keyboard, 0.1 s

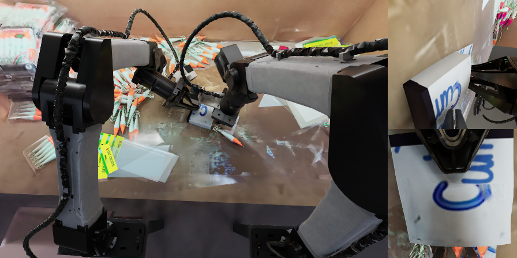R 68 530 278, -20 98 8, 40 1 92, 18. L -8 512 310, 82 48 -32, 45 -88 -16, 4. Camera 549, -2 91 42, 100 2 0

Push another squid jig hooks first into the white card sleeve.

R> d3 r7 s4 x1 L> d1
